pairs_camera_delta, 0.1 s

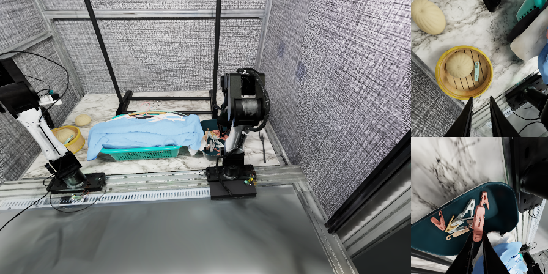R 79 -18 871, -15 80 58, -33 51 -79, 14. L -662 -51 827, 24 63 74, 86 22 -46, 26. Camera 669, 0 -75 -66

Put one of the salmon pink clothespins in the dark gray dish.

R: position x=+1 y=-5 z=-5 rotation rx=+0.3 ry=-0.5 rz=-0.4 grip=-14 | L: grip=+1
